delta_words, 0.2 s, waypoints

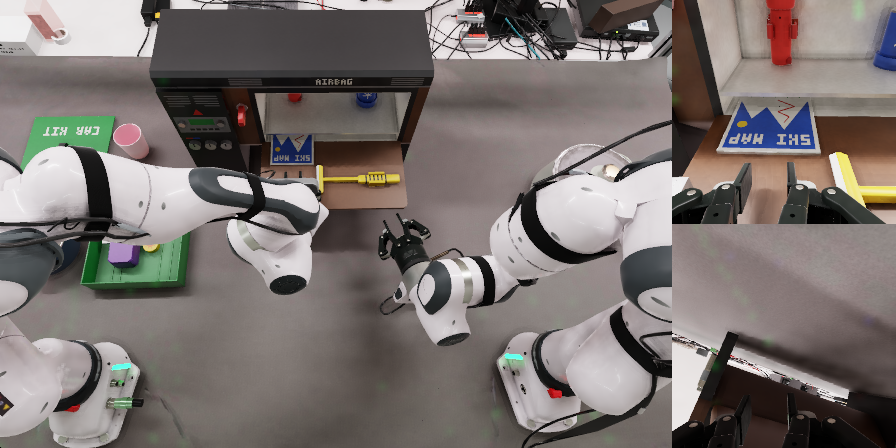R 178 950 409, -24 38 89, -87 33 -37, 35. L -79 878 496, -4 44 90, 100 -1 5, 33. Camera 1049, 3 92 39, 100 -3 0

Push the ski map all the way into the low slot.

R left 12 down 4 away 11 ccw 2 tipleft 1 close 1 L right 3 down 3 away 5 tipaway 2 cw 1 open 1
